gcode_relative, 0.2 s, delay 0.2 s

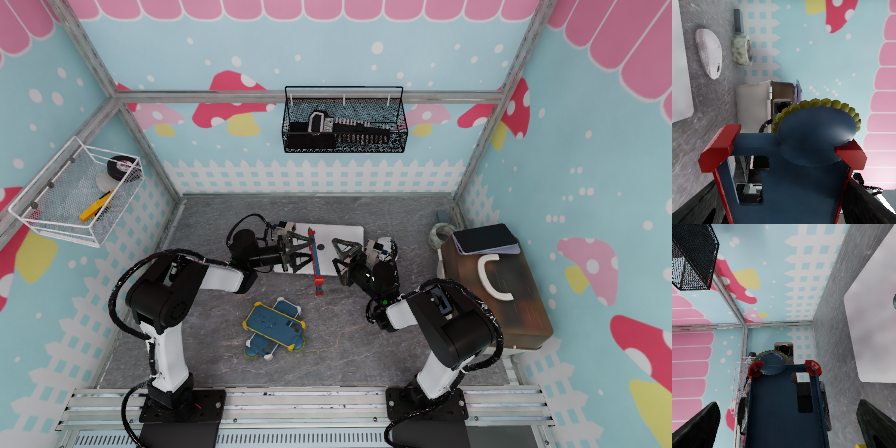R 359 -80 175, 74 67 -2, -2 -1 -100, 99. L 367 -7 176, 17 -99 0, 2 0 100, 79. Camera -115 -71 896, 63 -1 -78, -1 -100 1

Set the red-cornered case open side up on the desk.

T2 G91 G1 X0.0 Y0.0 Z0.0 A0.0 B0.0 C0.0 S72.0
